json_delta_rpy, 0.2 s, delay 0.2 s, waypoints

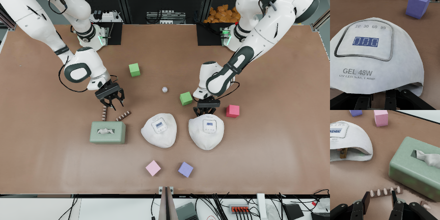R 526 -269 115, 51 29 -81, 50 -87 1, 46. L 582 238 29, 67 1 -75, 1 -100 0, 22. Camera 872 2 1065, -32 0 -95, 0 100 0

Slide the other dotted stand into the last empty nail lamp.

{"right": {"position": {"x": 0.2, "y": 2.5, "z": -1.9}, "rotation": {"roll": 0.4, "pitch": 0.4, "yaw": 0.1}, "grip": 0.52}, "left": {"position": {"x": -2.9, "y": 1.4, "z": 3.8}, "rotation": {"roll": 0.3, "pitch": -0.1, "yaw": -0.4}, "grip": 0.00}}
